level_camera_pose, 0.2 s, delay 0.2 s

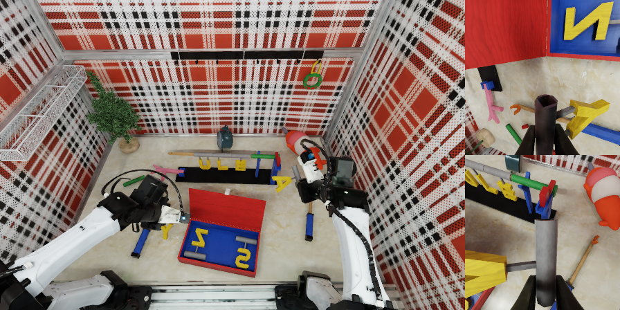R 233 648 423, -25 71 66, 94 1 35, 19. L -232 737 358, 14 91 40, -18 42 -89, 19. Camera 882, 0 76 65, 100 0 0
R558662356475571566594501535019 L442684339514591540482542411019

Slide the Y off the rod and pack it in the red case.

R558662356475571566594501535014 L451685327511596525482527405016
